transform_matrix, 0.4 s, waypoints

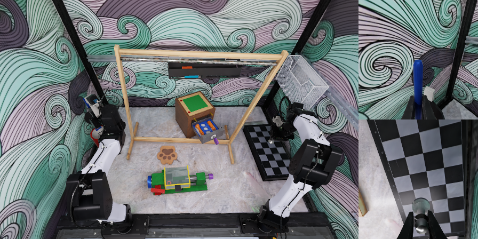R 375 -441 136, 22 0 -98, -13 -99 -3, 16. L 400 466 344, 56 83 1, 83 -56 0, 9. Camera -128 68 888, 65 0 -76, -1 -100 0
right matrix: 0.966 -0.131 0.221 0.375 -0.135 -0.991 0.004 -0.441 0.219 -0.034 -0.975 0.136; gripper: 0.016
left matrix: -0.007 0.828 0.561 0.400 -0.012 -0.561 0.828 0.466 1.000 -0.001 0.014 0.344; gripper: 0.009

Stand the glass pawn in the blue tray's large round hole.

right matrix: 0.979 0.183 0.095 0.263 0.157 -0.960 0.231 -0.314 0.134 -0.211 -0.968 0.171; gripper: 0.012
left matrix: -0.008 0.828 0.561 0.400 -0.012 -0.561 0.828 0.466 1.000 0.000 0.015 0.345; gripper: 0.000
